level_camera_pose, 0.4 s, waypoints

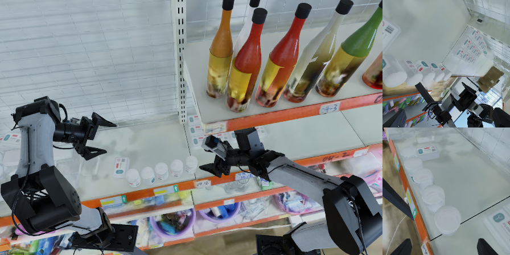R 65 753 367, -81 55 22, 27 2 96, 72. L -263 666 396, 67 69 28, 38 -64 66, 93. Camera 885, 2 83 55, 100 -2 0
R516688342419555522527502596072 L434667349567569528538436566093

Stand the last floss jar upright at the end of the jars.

R516688342419554522527501596072 L434667349567569527539436566094
